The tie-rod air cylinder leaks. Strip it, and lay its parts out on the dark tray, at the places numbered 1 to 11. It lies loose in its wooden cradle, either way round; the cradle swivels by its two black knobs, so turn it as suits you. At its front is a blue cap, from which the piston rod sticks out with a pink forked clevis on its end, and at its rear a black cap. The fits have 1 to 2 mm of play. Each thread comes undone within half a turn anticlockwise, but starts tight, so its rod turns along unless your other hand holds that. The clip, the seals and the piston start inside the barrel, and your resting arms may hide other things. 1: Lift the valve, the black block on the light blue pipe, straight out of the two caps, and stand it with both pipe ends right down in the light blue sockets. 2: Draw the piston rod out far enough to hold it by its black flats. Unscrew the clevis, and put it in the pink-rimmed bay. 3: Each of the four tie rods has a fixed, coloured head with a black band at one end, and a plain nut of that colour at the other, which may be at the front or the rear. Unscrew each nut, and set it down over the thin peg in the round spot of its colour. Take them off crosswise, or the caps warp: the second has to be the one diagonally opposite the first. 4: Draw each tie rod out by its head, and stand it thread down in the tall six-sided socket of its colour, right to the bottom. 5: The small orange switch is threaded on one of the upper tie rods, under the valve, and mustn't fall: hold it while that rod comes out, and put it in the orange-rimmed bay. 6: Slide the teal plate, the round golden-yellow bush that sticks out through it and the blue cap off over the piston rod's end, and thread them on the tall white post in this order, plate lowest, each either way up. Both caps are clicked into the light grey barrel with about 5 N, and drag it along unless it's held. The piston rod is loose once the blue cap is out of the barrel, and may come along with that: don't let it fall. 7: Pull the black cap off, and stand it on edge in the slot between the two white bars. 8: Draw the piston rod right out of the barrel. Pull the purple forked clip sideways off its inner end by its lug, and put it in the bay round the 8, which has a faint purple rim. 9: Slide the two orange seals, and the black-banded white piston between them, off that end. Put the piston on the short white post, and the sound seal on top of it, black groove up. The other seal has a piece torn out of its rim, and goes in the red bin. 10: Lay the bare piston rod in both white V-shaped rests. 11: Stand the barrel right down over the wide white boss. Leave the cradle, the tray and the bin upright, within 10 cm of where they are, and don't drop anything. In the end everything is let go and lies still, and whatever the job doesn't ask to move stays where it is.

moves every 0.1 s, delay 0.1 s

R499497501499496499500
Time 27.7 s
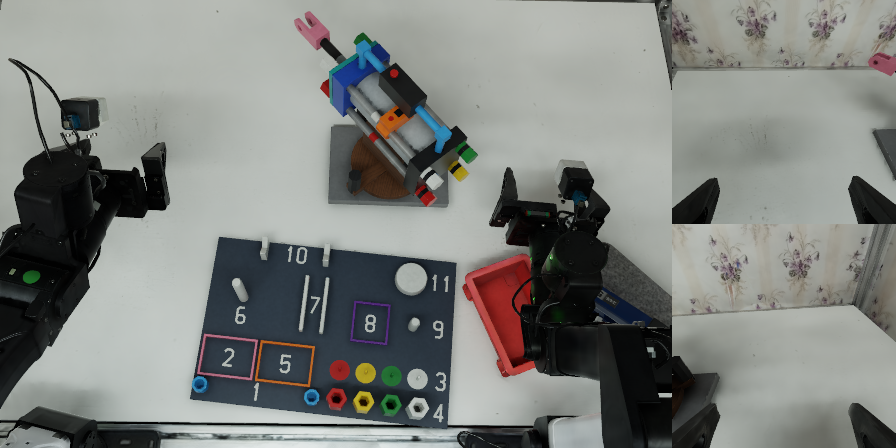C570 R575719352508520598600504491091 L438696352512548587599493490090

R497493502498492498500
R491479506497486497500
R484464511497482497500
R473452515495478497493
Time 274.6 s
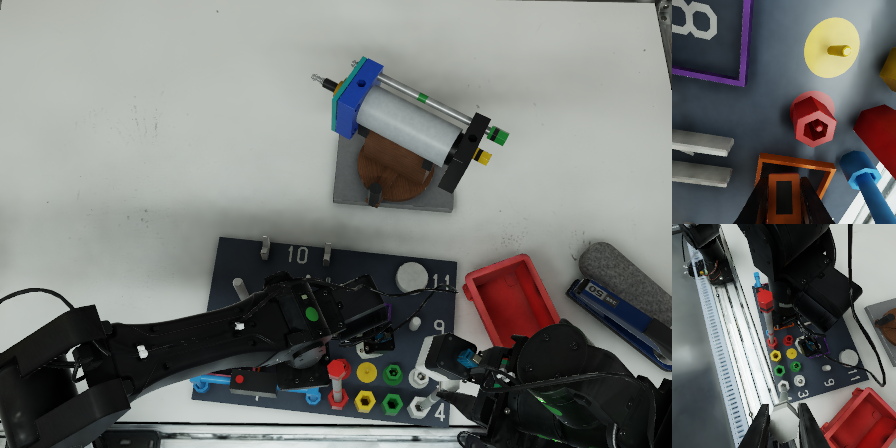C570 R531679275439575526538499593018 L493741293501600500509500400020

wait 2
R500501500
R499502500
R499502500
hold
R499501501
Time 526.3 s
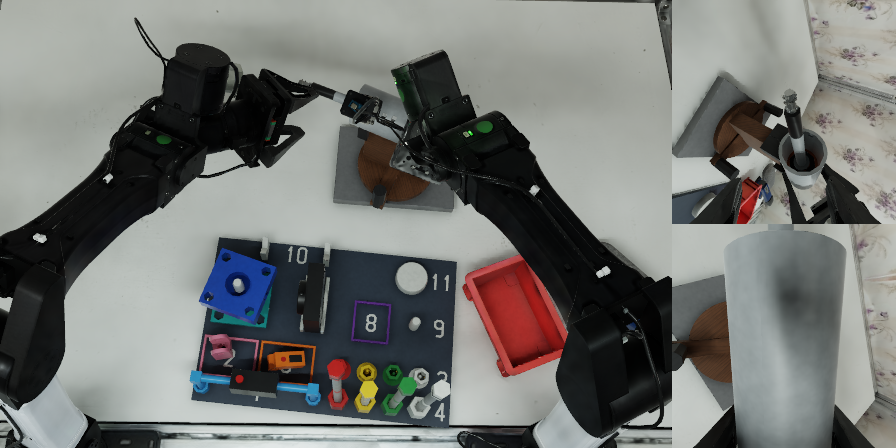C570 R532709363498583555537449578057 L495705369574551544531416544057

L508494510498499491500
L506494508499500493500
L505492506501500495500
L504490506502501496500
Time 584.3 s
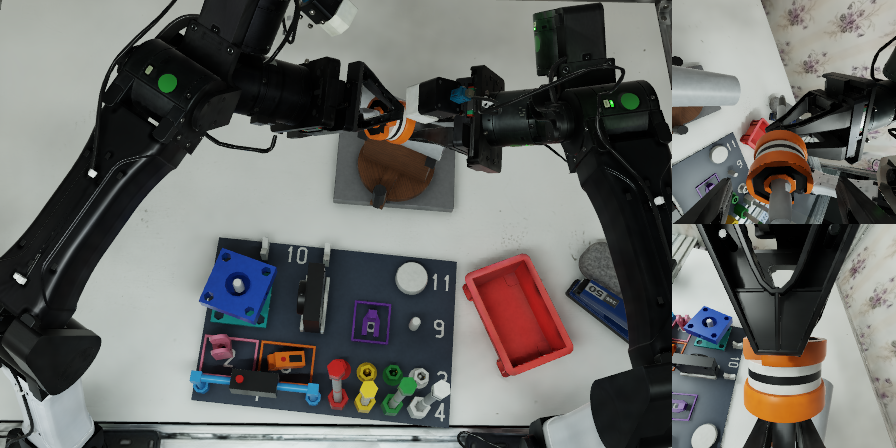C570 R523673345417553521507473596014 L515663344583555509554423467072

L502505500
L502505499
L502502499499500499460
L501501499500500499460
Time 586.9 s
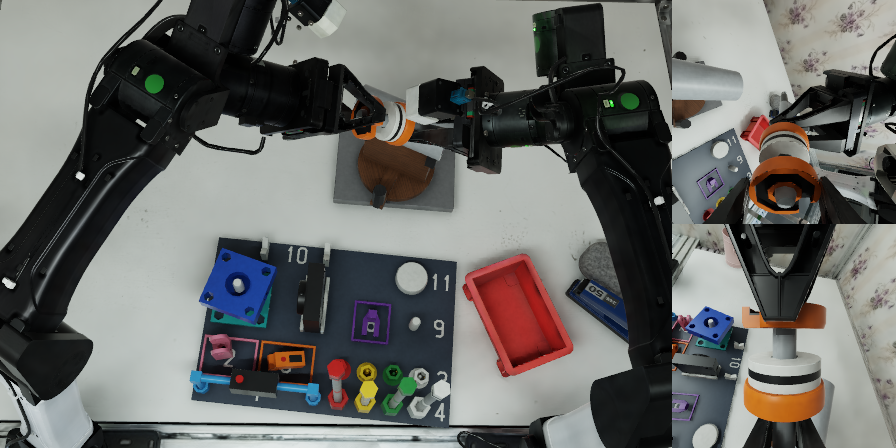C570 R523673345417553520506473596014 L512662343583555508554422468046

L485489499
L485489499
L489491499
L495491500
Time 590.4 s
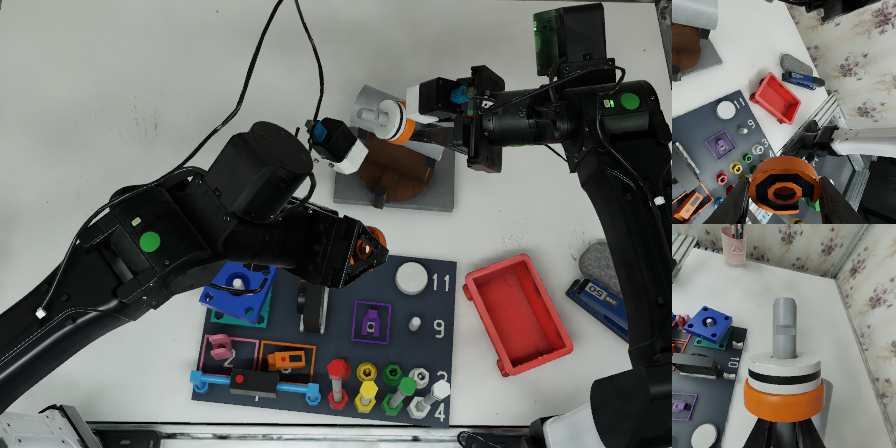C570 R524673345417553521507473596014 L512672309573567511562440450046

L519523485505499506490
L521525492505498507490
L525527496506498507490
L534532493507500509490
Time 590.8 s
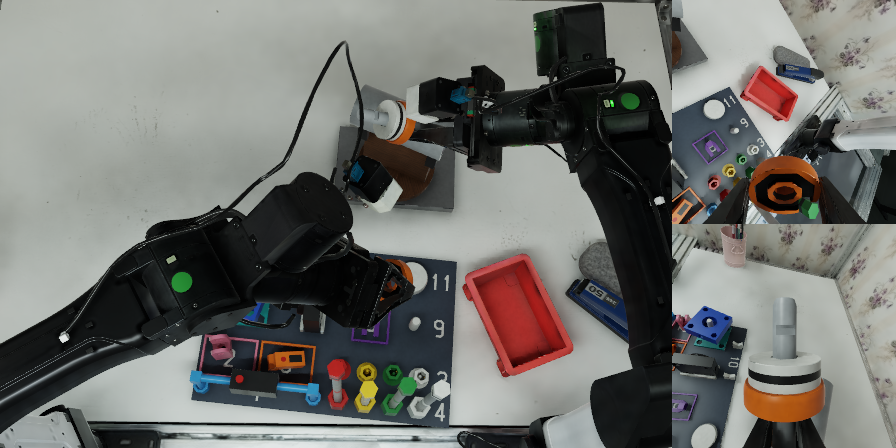C570 R524673345417553521507473596014 L519675302572568512562445443046

L527527494505500507490
L529522500507500507490
L532518503509501506490
L540520503510503507490
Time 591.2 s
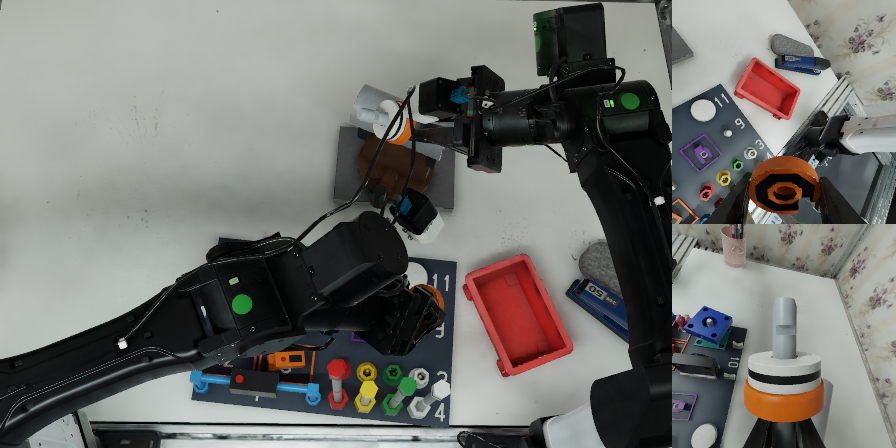C570 R524673345417553521507473596014 L528682297569572512562452438046

L530521500508503507490
L529524503508504508490
L530523508510504508490
L538524510511506509490
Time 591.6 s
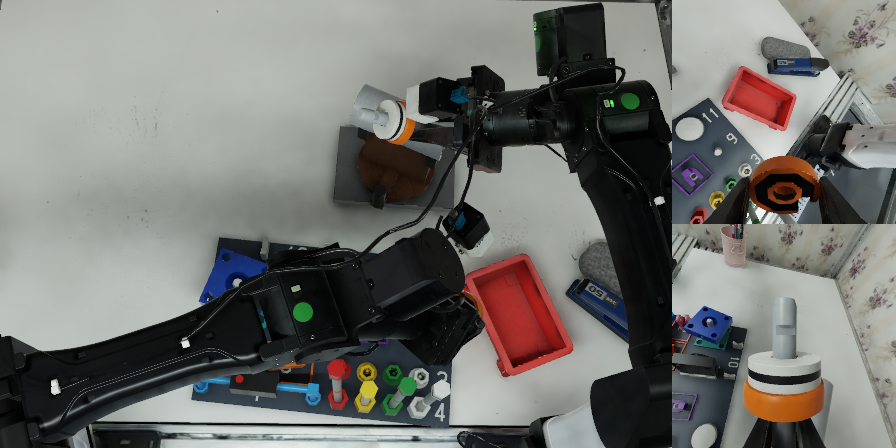C570 R524673345417553521507473596014 L539685296567573513559458431046

L526526507508504509490
L523532506508506511490
L523534509509507512490
L531534514511508512490
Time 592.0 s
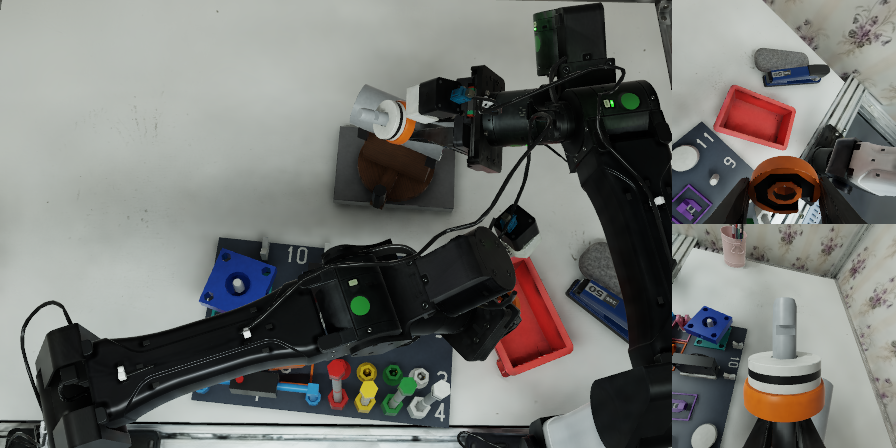C570 R524673345417553521507473596014 L550688299566574515555466424046

L530544515512509514490
L525551515512510516490
L519552514511510516490
L513551512511510515490
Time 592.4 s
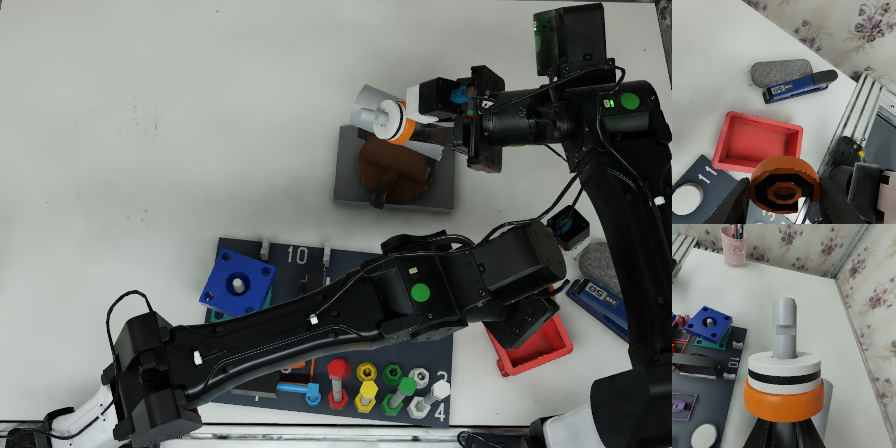C570 R524673345417553521507473596014 L562695303564575517549478416046

L507550509510509515490
L503547507509508514490
L503542507507507512490
L500534505505504510490
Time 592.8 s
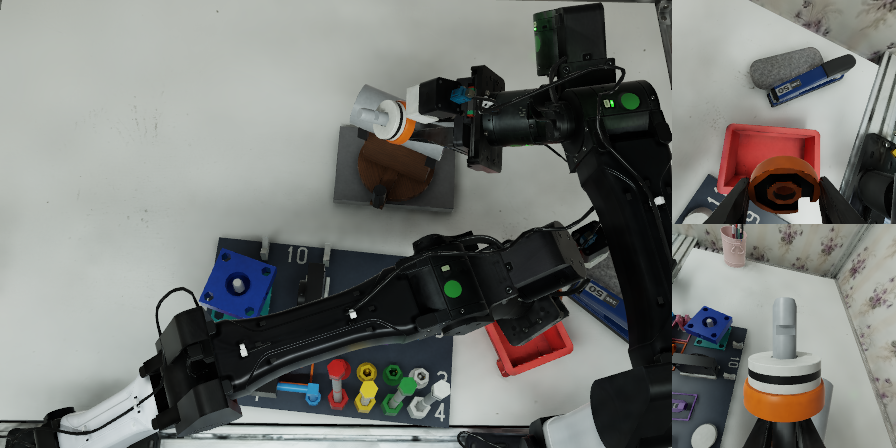C570 R524673345417553521507473596014 L566705306559579517541489409046

L499532502504503509490
L498531501504502508490
L498531501504502508490
L498534501503501508490
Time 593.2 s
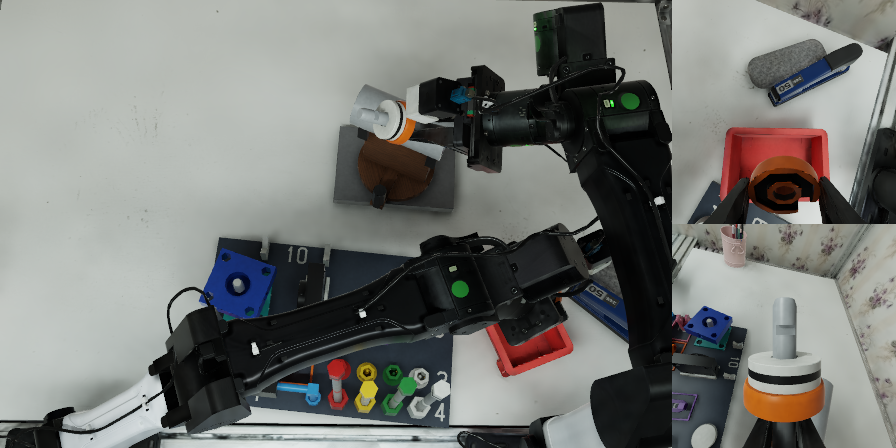C570 R524673345417553521507473596014 L567708306558580517536494407046

L498537501503501508490
L498540501502501509490
L498540501502501509490
L498535501502500508490
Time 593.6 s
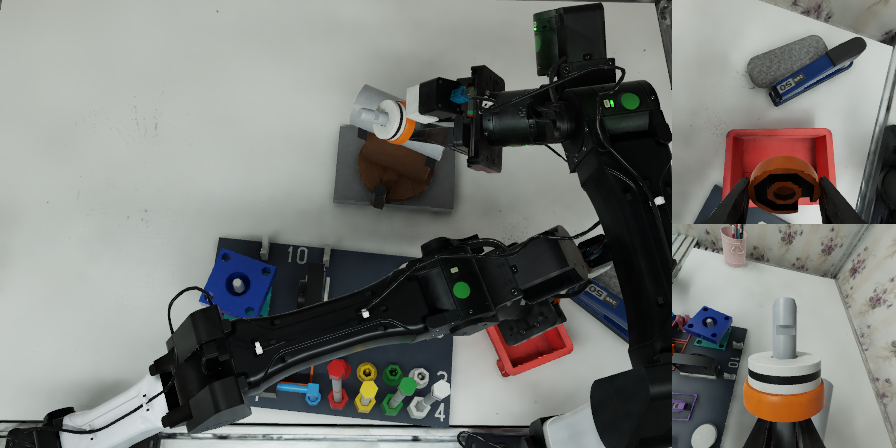C570 R524673345417553521507473596014 L567710307557580518534496406046

L497530500502500507490
L497527501501499506490
L496527501501499506490
L496525500501498506490
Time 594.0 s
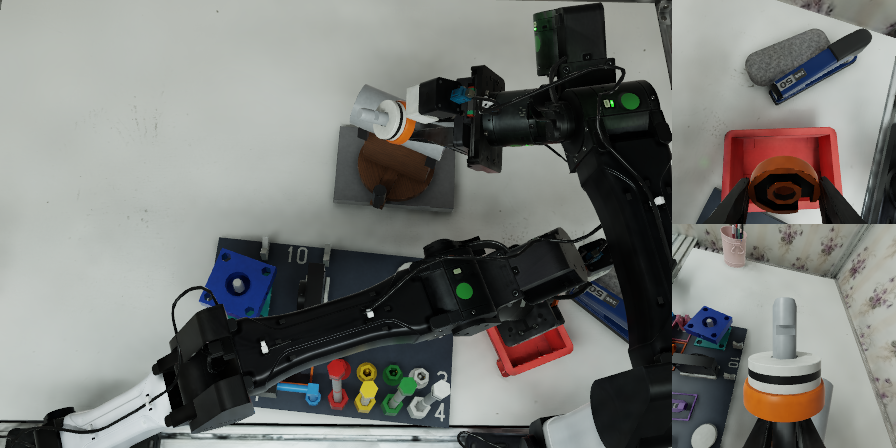C570 R524673345417553521507473596014 L568712307557581518533498405046

L496525499501498506490
L497521500500498505490
L498516499500499504490
L499511500
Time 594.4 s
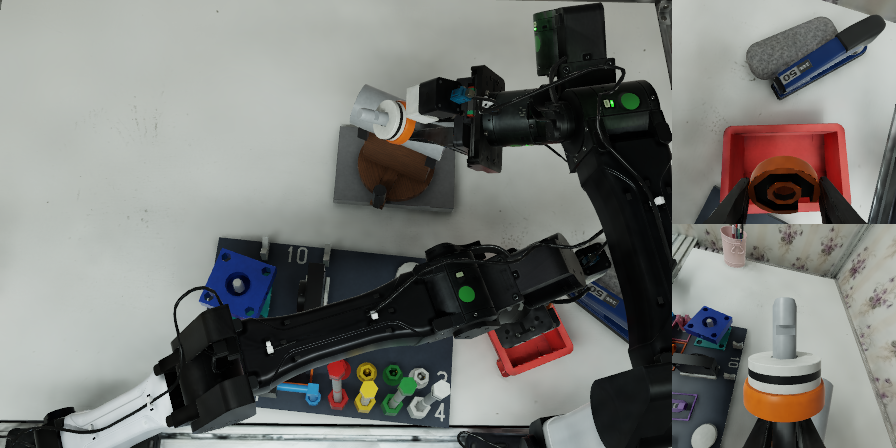C570 R524673345417553521507473596014 L567717307554582519533500406046

L499505500
hold
hold
hold
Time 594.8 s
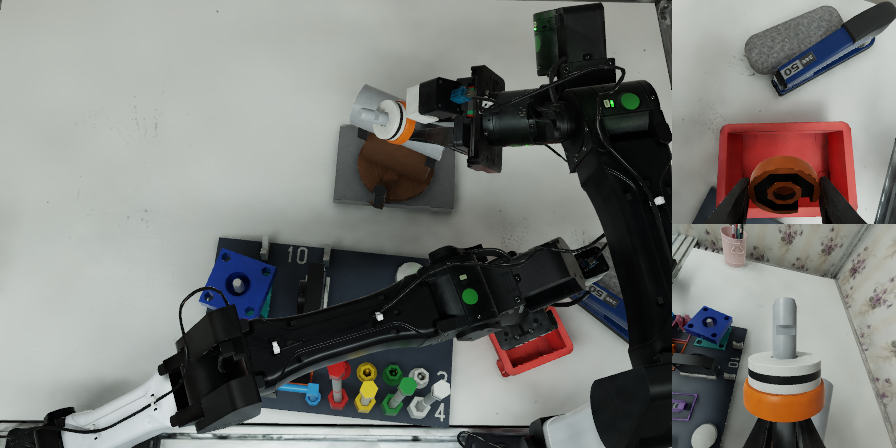C570 R524673345417553521507473596014 L567719307552583519534501406046

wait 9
L500498500
L501498500
hold
L500498500
L501498500
L501498500
L501508500
L501518499
L500525499
L500525499
L504514500501500497490
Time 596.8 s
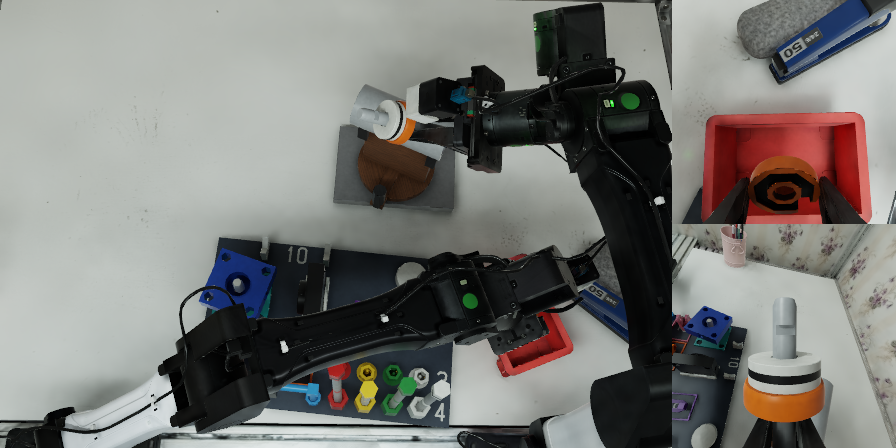C570 R524673345417553521507473596014 L565727306549585518534501406046

L507507502502500495490
L507505502502500495490
L504508501501500496490
L503507500501500497490
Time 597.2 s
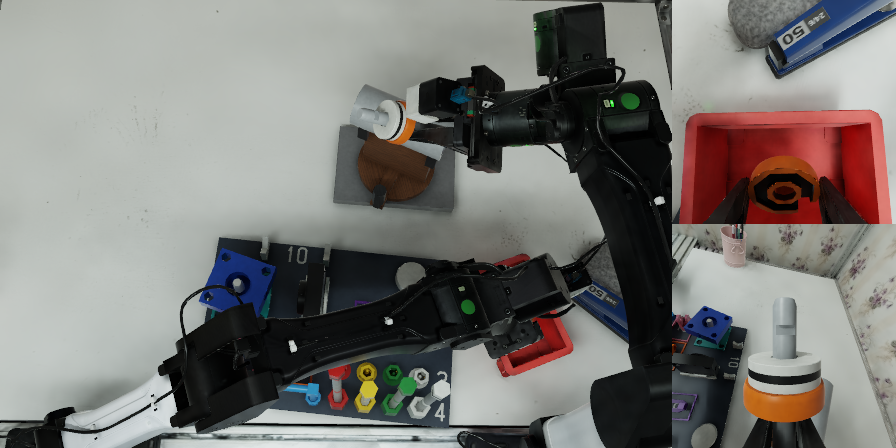C570 R524673345417553521507473596014 L566732306550585519534501406046

L503502501
L503501501
L503503500
L501507500
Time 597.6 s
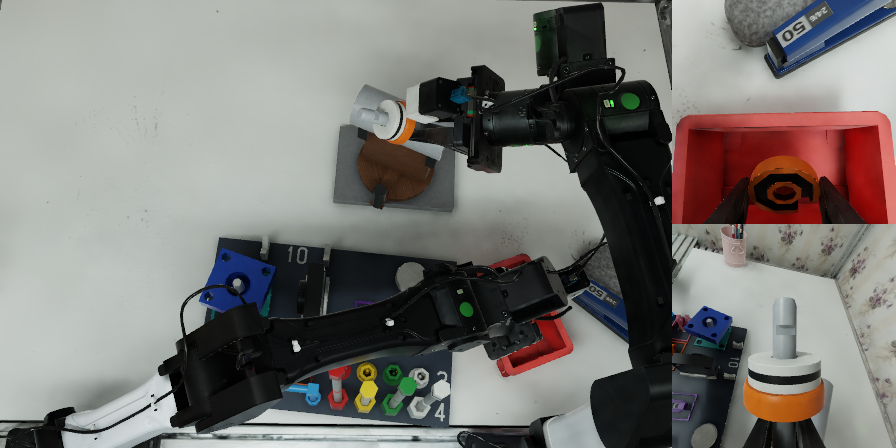C570 R524673345417553521507473596014 L566734307551584519534501406046

L500508500
L500506500
L501504500
hold
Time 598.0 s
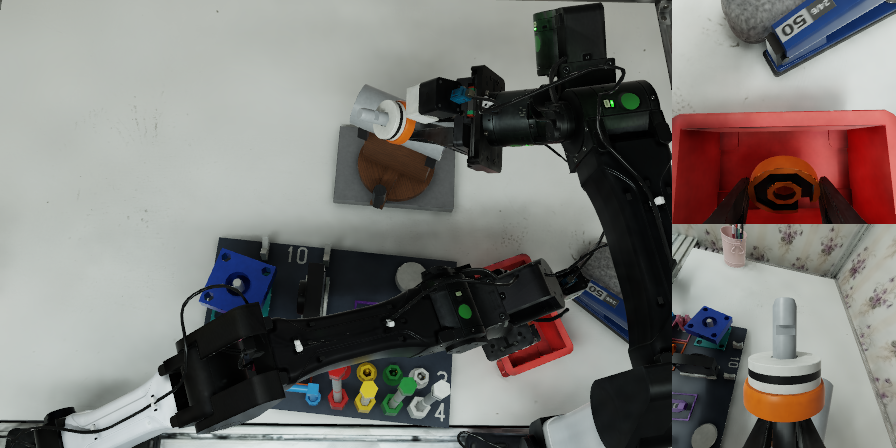C570 R524673345417553521507473596014 L566736307551584519534501406046

hold
L500502500
L500502500
L499502500
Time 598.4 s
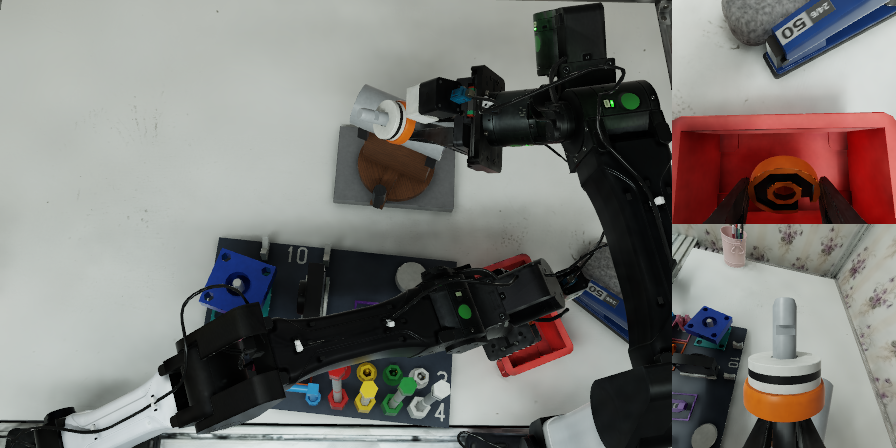C570 R524673345417553521507473596014 L567736307552584519534501406046

hold
hold
L501498500
L501497500
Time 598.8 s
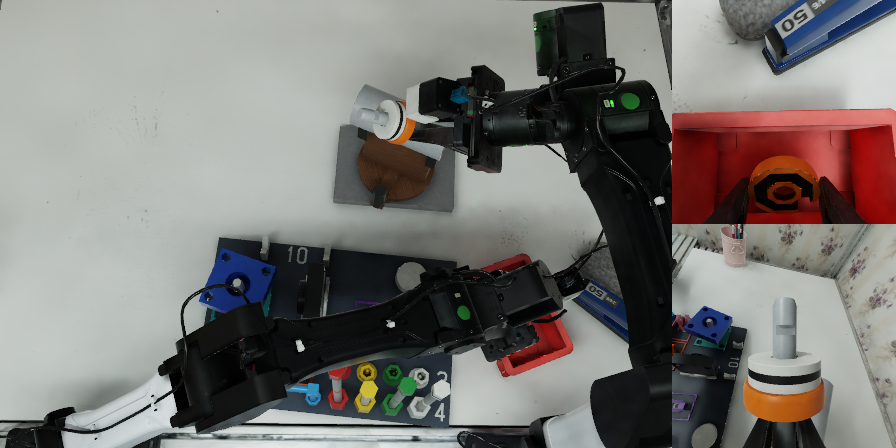C570 R524673345417553521507473596014 L566737307551584519534501406046

L500497500
L500498500
L500498500
L500498500
L500498500
L500498500
L500498500
L500498500
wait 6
L500498500500500500514
L500498500500500500511
L500498500500500500510
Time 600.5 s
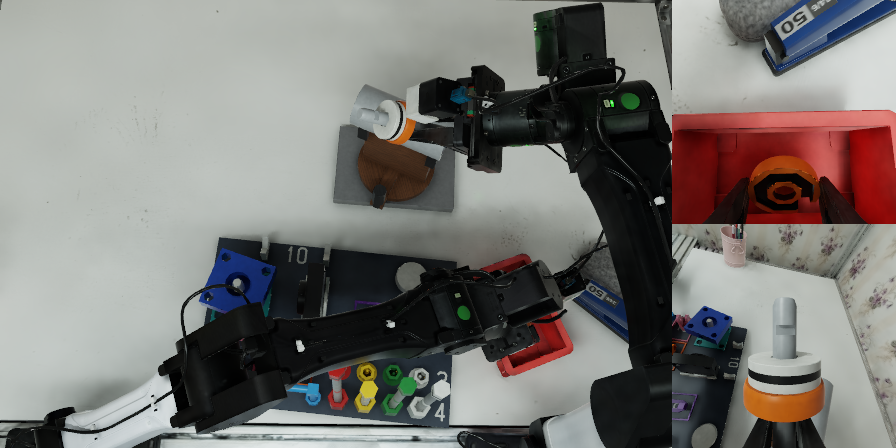C570 R524673345417553521507473596014 L566737306552584519534501406051

hold
hold
hold
L500488501
L499478502
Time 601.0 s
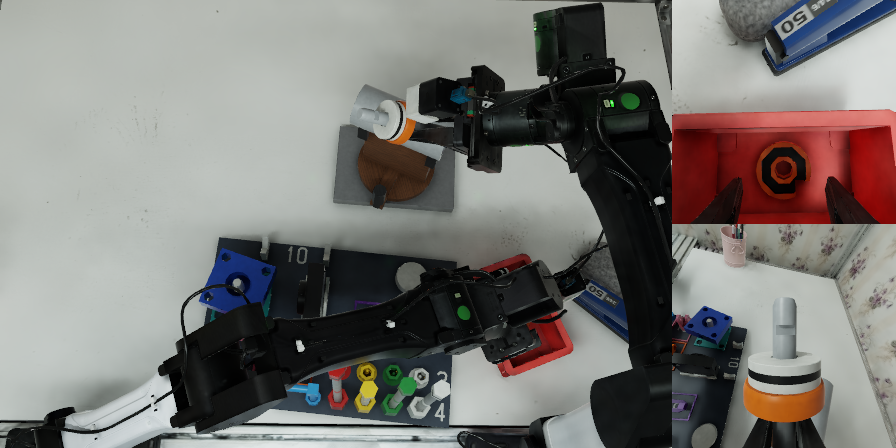C570 R524673345417553521507473596014 L566737306552584519534501406057

L500470502
L501466502
L500466501
L498467501
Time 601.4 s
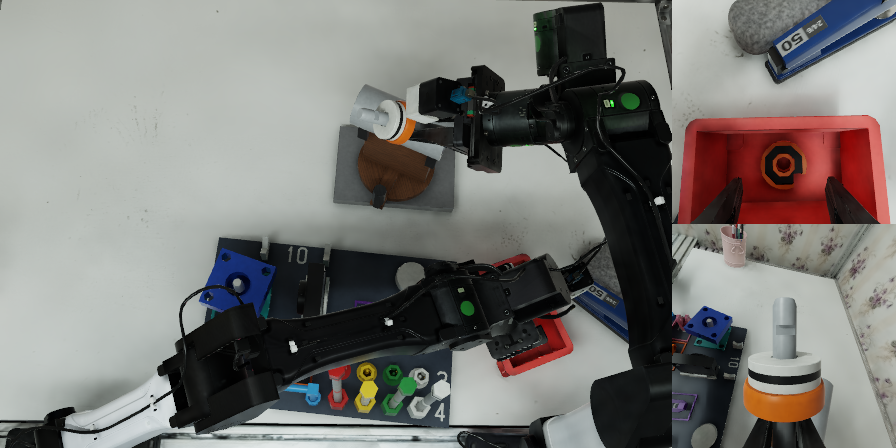C570 R524673345417553521507473596014 L567730307552584519534501406057

L497469500
L496471500
L492466500501498498500
L487463500502497496500
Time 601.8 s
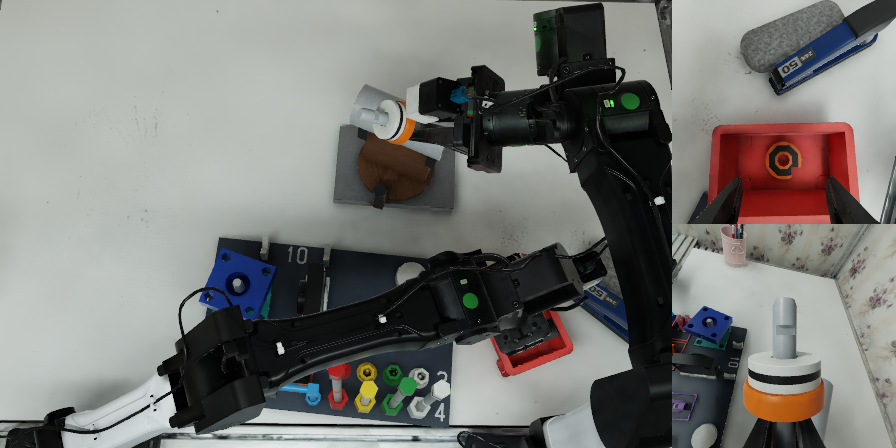C570 R524673345417553521507473596014 L567720307553583519534500406057

L473456499502496493500
L464447500503495490500
L457443500504495487500
L457441503504495485500
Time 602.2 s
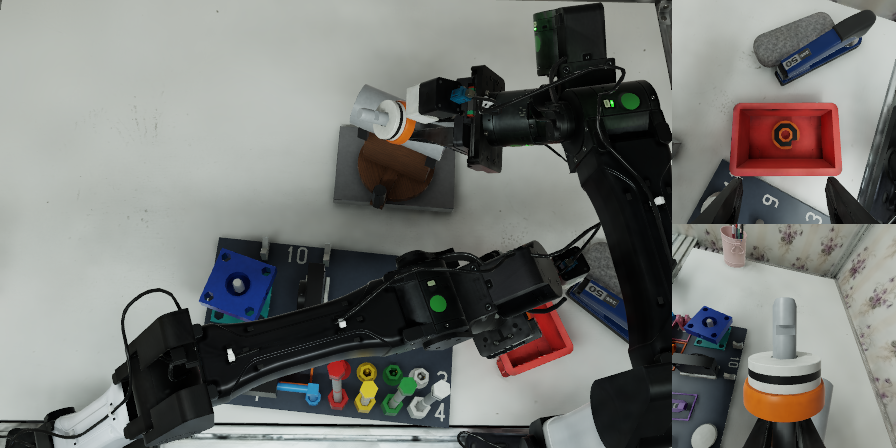C570 R524673345417553521507473596014 L557708304555581521536500407057

L455446507504495484506
L454452508503496485506
L452457508502497486507
L453457508501498486500
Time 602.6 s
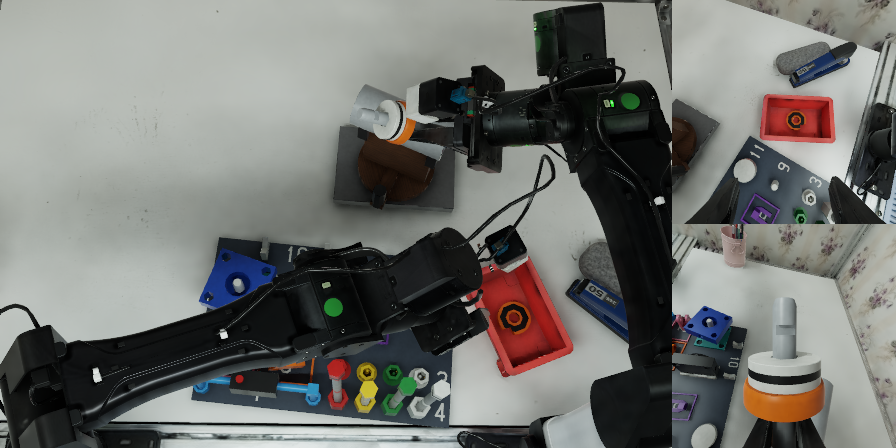C570 R524673345417553521507473596014 L539690305564571527541498409062

L453456511500500486500
L454457515500501486500
L456461524500503486500
L459466530500505486500
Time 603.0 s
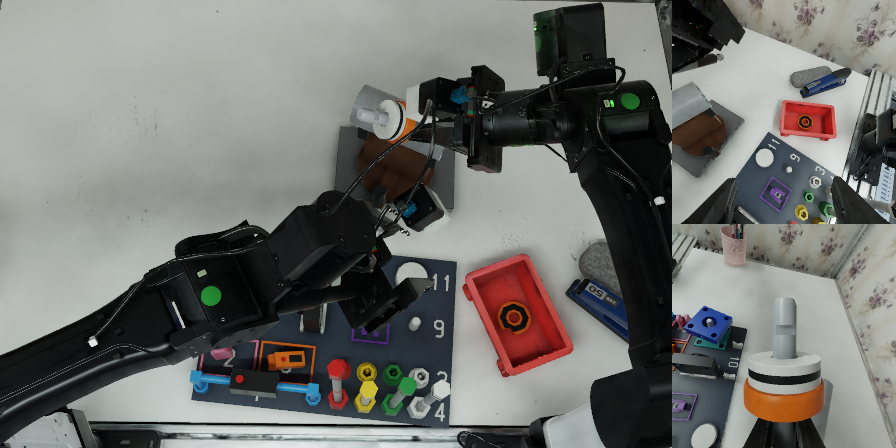C570 R524673345417553521507473596014 L522673310573561531544492411065

L470477533499507488500
L481486532499509489500
L489490529499511490500
L497492520500510492500
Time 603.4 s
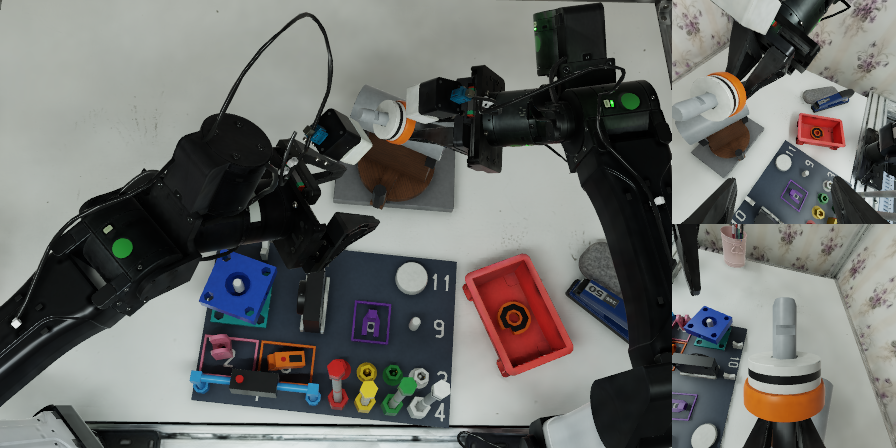C570 R524673345417553521507473596014 L508664323580552532544486412065

L502494523500510492500
L505494526501510491500
L505493528501510490500
L503494529502508491500
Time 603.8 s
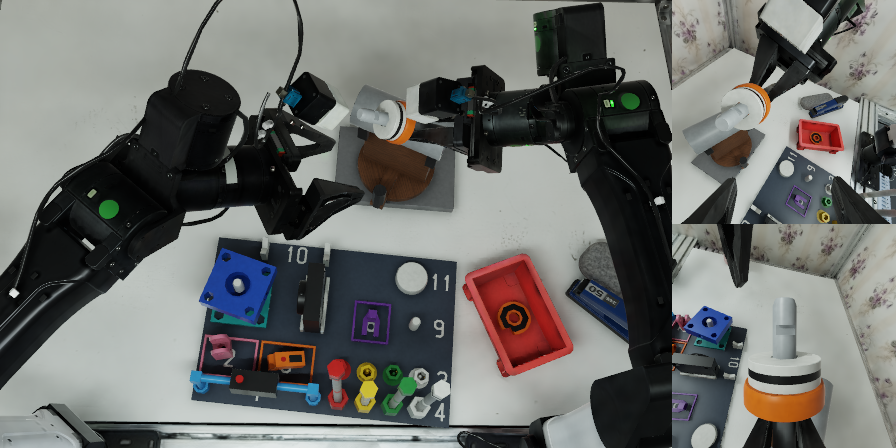C570 R524673345417553521507473596014 L506663330584547527539481410065

L504493522502508492500
L506493515503507493500
L507494514503507493500
L508497514503506493500
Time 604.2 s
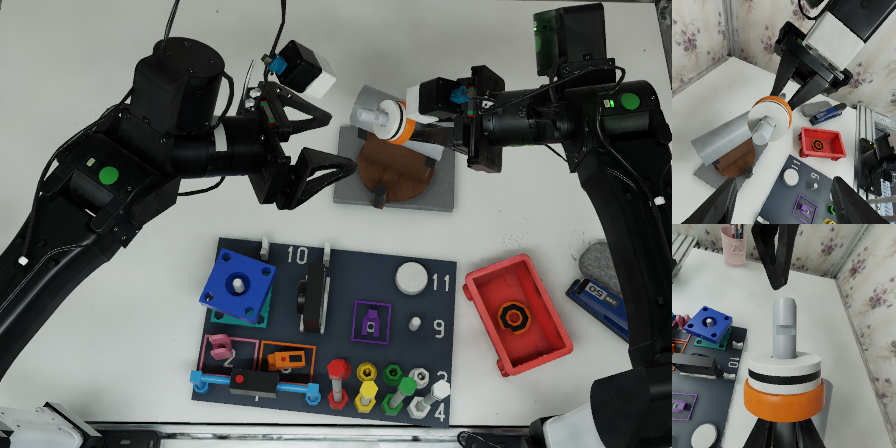C570 R524673345417553521507473596014 L505662336588542524535478409065

L508499516502506494500
L508500516502505494500
L508501515501505494500
L507499515501505493500
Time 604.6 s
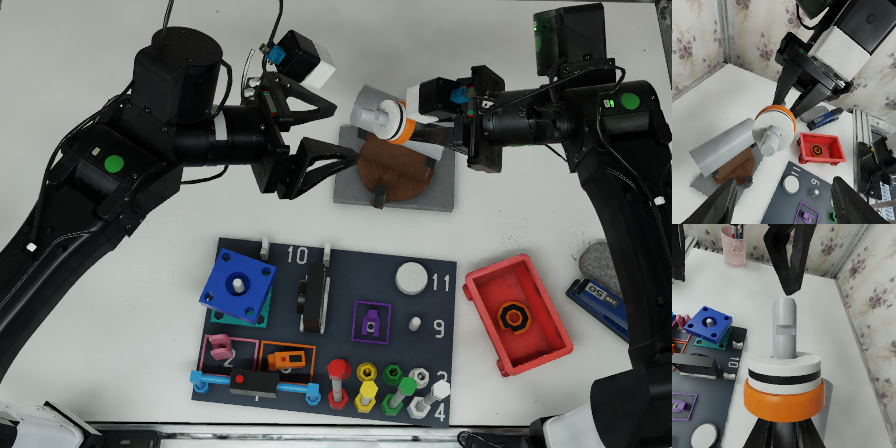C570 R524673345417553521507473596014 L506662339590538521531477408065

L506500513501505494500
L505501511501504496500
L505502508501503497500
L505502507500503498500
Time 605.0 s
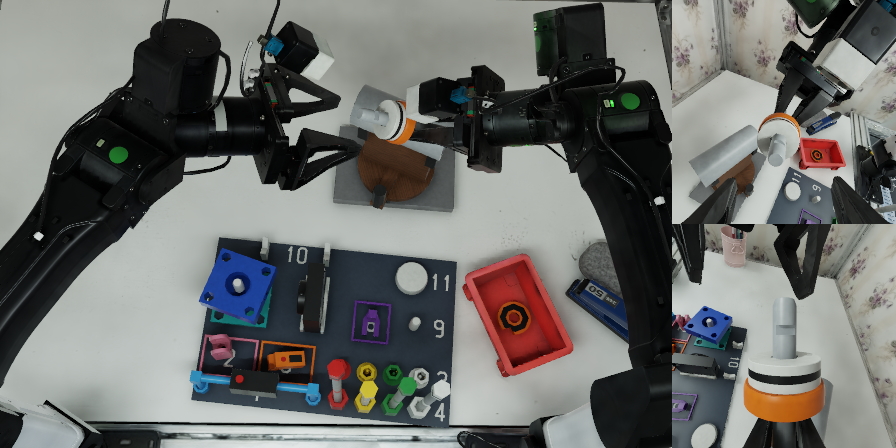C570 R524673345417553521507473596014 L507661341592535519529476407065

L504502507500502498500
L504503507500502498500
L503502507
L502500505
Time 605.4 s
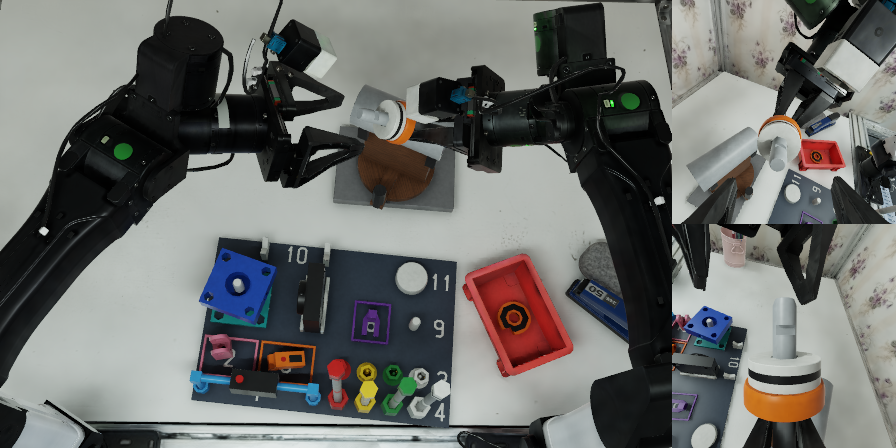C570 R524673345417553521507473596014 L508662341592534518527476407065

L501499502
L500497500
L500498500
hold
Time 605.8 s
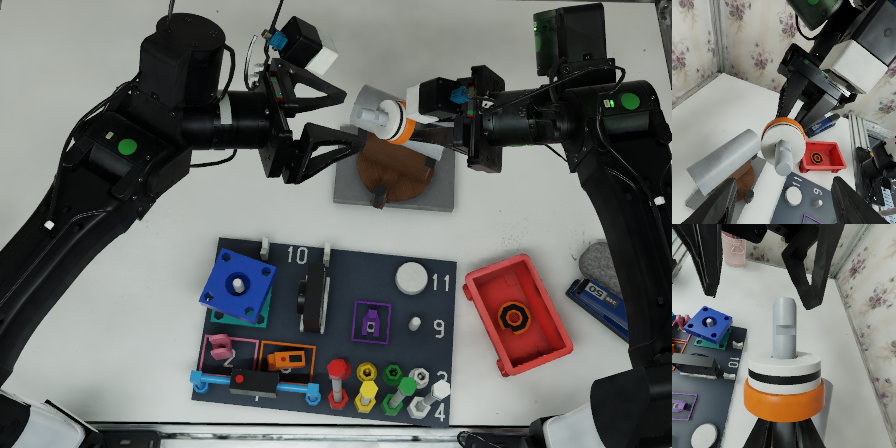C570 R524673345417553521507473596014 L508662342593533517526476406065

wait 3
L504502500
L509503501
L513505502
L515507505
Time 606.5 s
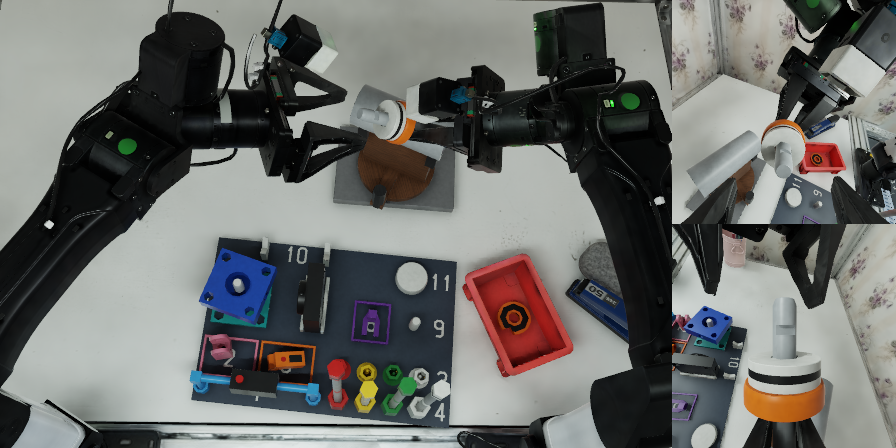C570 R524673345417553521507473596014 L508662343593532517526476407065

L517509504
L516508505
L512505504
L507502503
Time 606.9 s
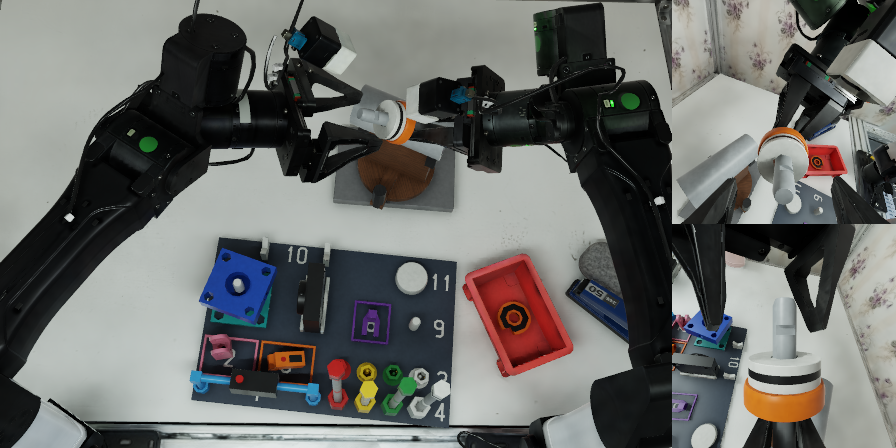C570 R524673345417553521507473596014 L513664343593533517525475407065

L504501502
L503501501
L503502501
L503502501
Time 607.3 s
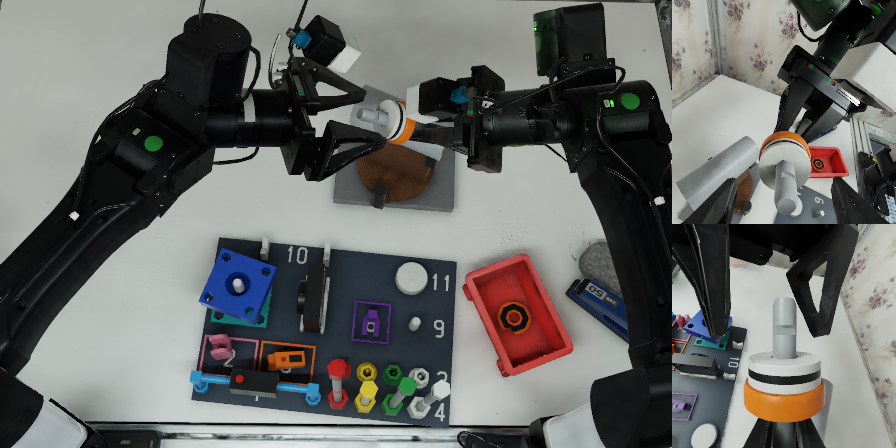C570 R524673345417553521507473596014 L514664344593532517526475407065

L504504501
L505506502
L505507503
L505508504
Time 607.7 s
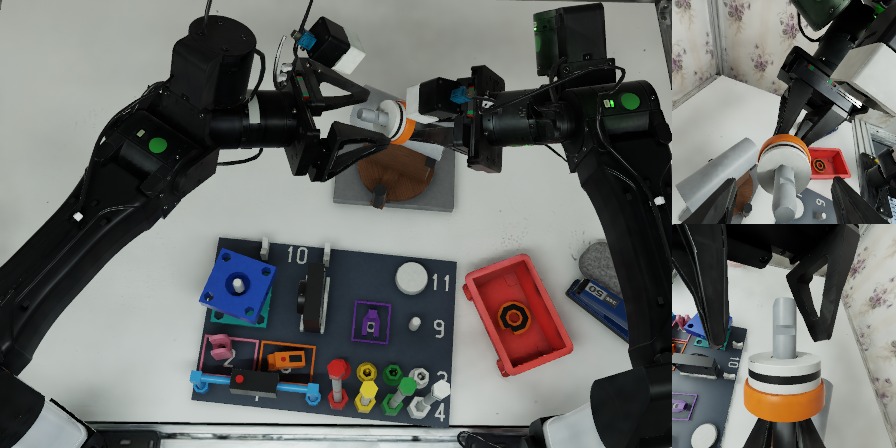C570 R524673345417553521507473596014 L515664344593532518526476407065

L505507503
L506506502
L507502501
L507500500
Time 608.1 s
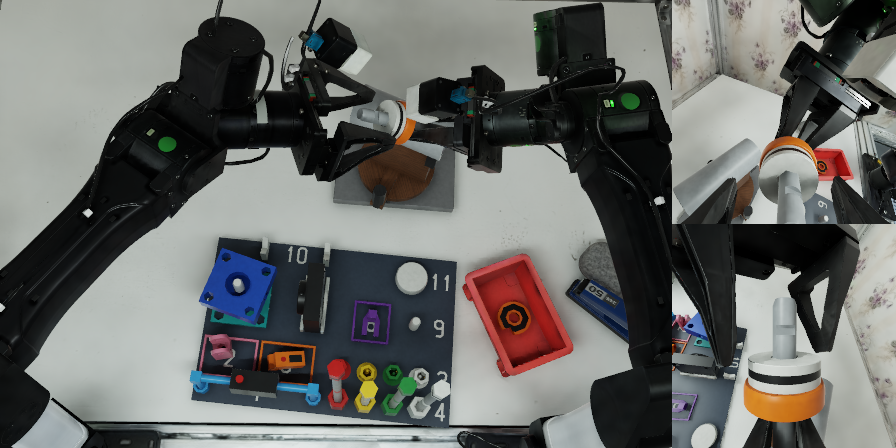C570 R524673345417553521507473596014 L517666345593533518527476407065

L505499500
L502500500
L501501501
hold
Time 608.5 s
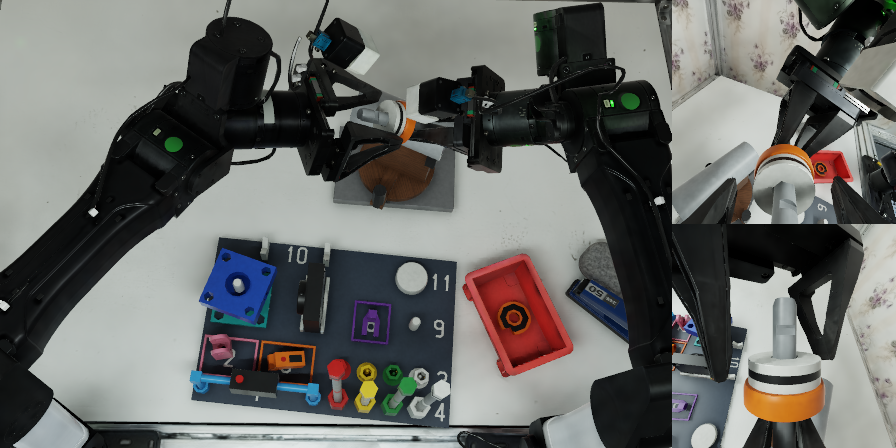C570 R524673345417553521507473596014 L518665344593533518526476407065

hold
hold
L500501500500500500460
L500501499500500500460
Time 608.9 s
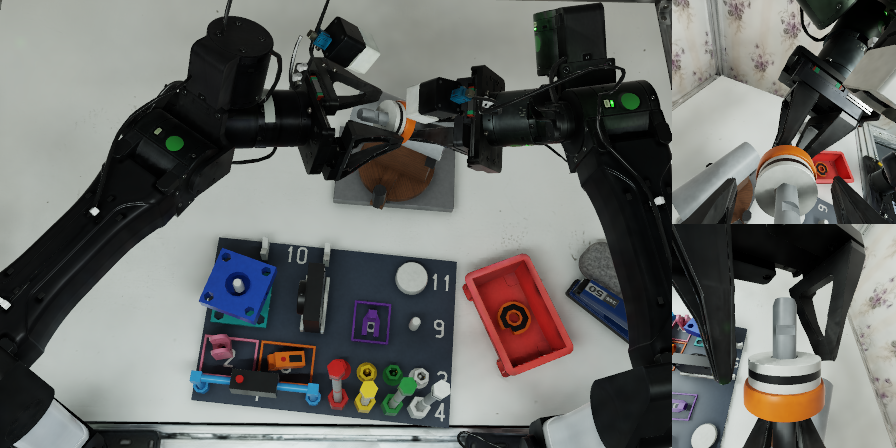C570 R524673345417553521507473596014 L518665345593533518527476407056

L500501499500500500460
L499501500500499500461
L499501500500500500461
L499501500500500500461
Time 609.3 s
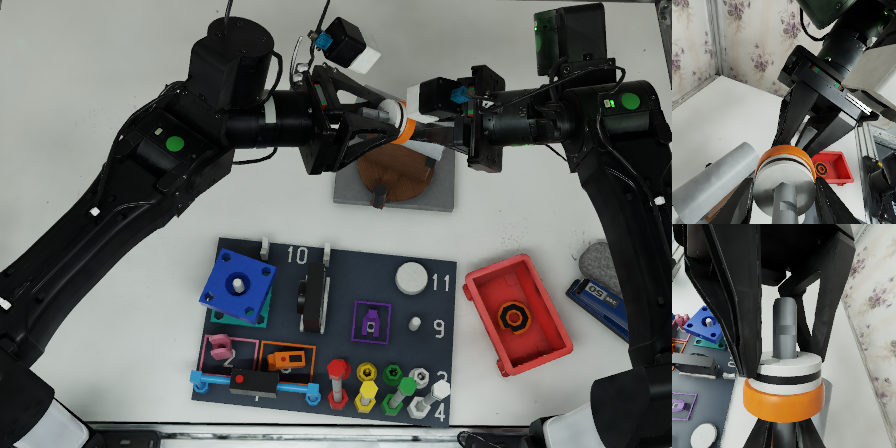C570 R524673345418553521507473596014 L518665345593533518527476407041

hold
hold
hold
hold
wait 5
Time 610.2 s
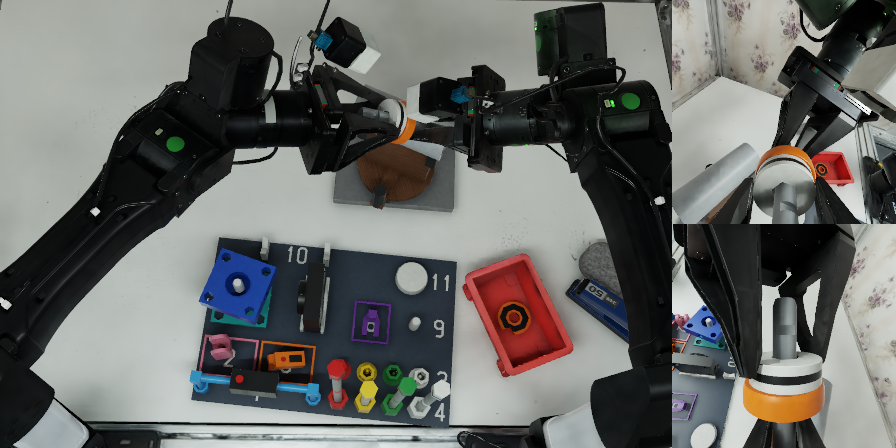C570 R524673345418553521507473596014 L518665345593532518527476407041

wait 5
L495498499
L491495499
L488493497
L485490496
L481487496
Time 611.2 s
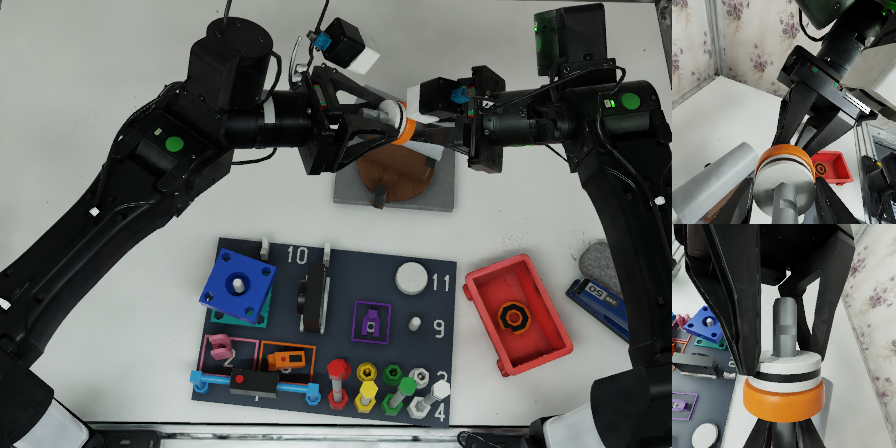C570 R524673345418553521507473596014 L518665344593532518526476407041

L480487496
L481487496
L482487496
L482487496
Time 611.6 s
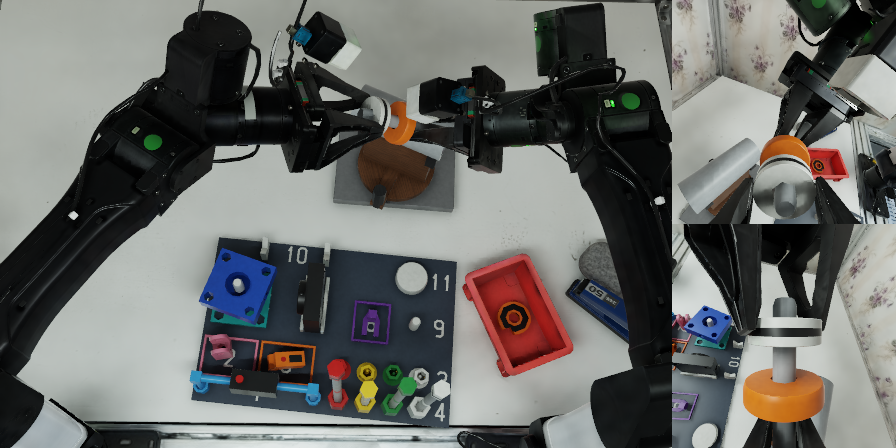C570 R524673345418553521507473596014 L514662344593532518526475407041

L482487496
L481486496
L481485496
L485488497
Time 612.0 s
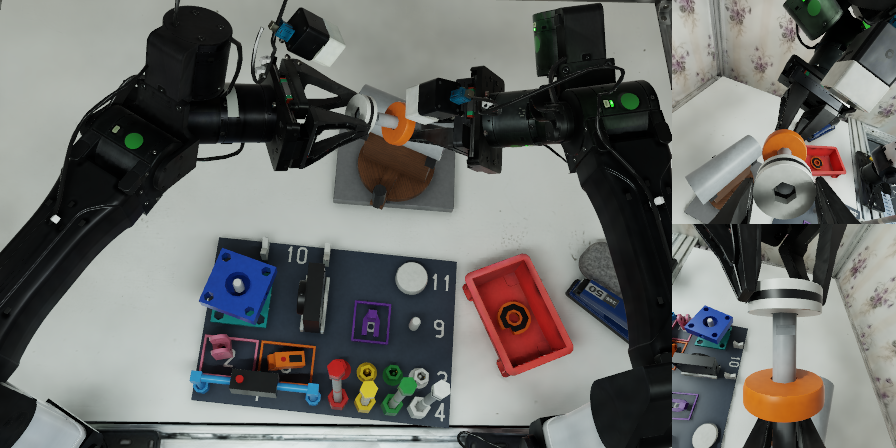C570 R523673345418553520506473596014 L510660343593532517526475407041

L489490498
L494490497
L497487497503501499490
L498485497504501499490
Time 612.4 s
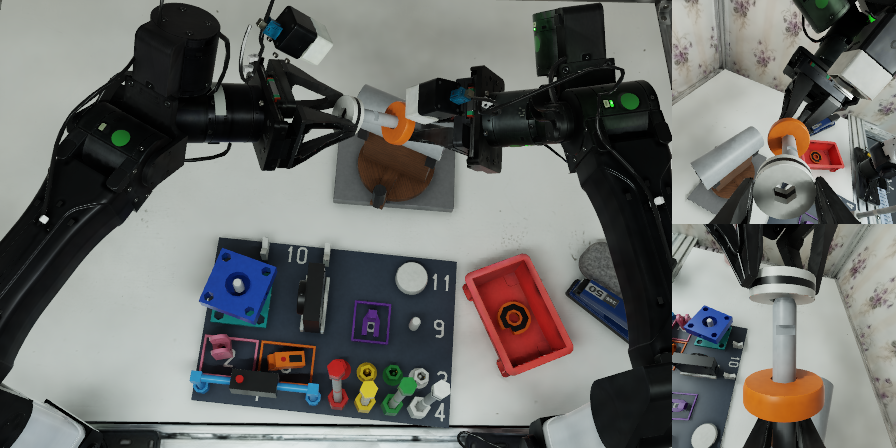C570 R523673345418553520506473596014 L507661344592535518528473408041

L498484498505501498490
L498484498504501498490
L498487498504501498490
L499491498
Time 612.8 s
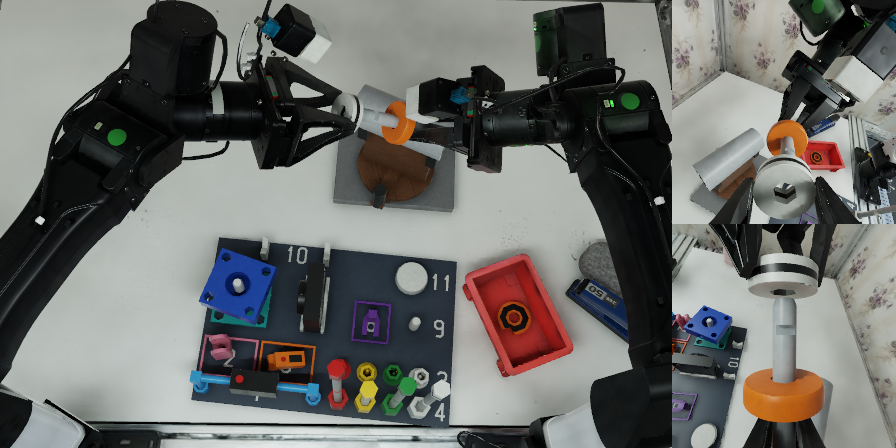C570 R524673345417553521506473596014 L506659343592534518527475407041

L500496498
hold
hold
hold
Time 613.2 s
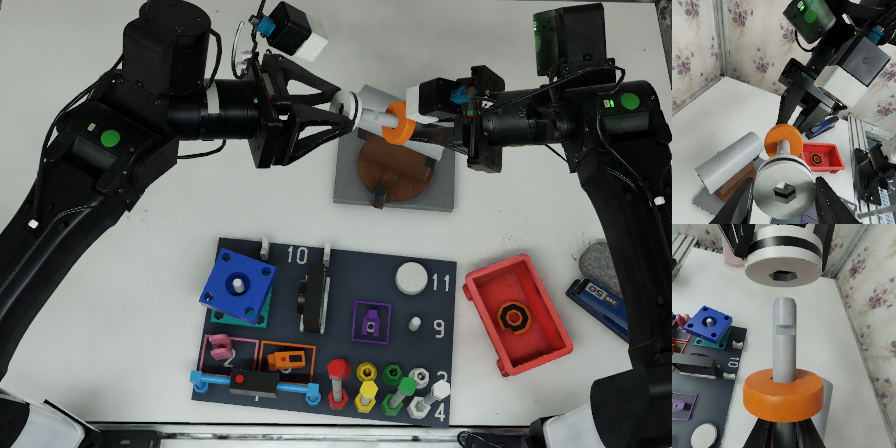C570 R524673345417553521506473596014 L506657343593533518526476407041

hold
L498500497499498503490
L496500493498495506490
L495509484497493510490
L494519477496491513490
L499531471495491514490
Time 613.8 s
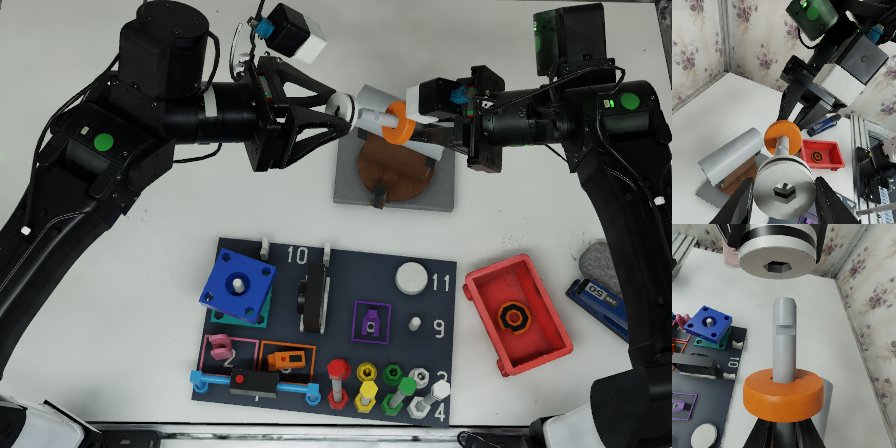C570 R524673345417553521506473596014 L505656341591536521530477407041

L501545472494491516490
L503554477493490516490
L505556481493489516490
L506554481493489515490
